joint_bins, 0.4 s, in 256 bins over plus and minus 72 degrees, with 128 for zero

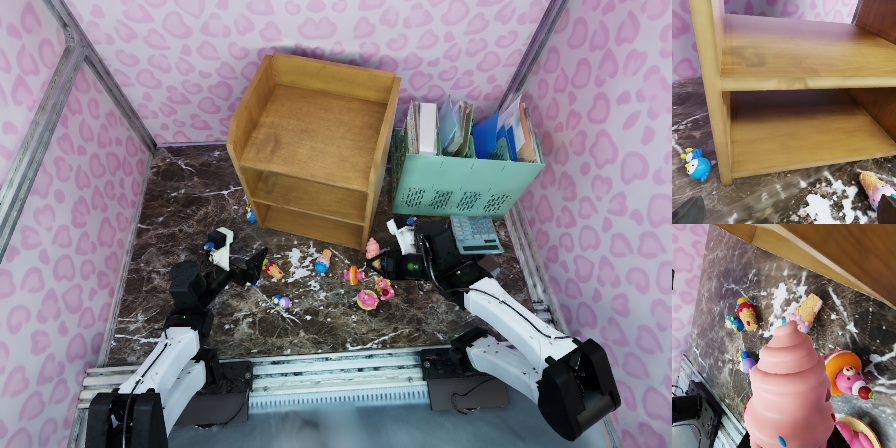R joints 25 58 30 -14 -31 33, 221 -107 144, 35 74 -58, 25 -67 -70, 31. L joints -4 52 7 32 30 -2, 283 201 157, 81 -56 -20, -54 -83 14, 92. Camera -110 2 972, 47 -2 -88, -6 -100 -1

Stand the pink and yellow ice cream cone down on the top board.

131 133 118 157 119 115 0 123 134 131 141 152 129 255
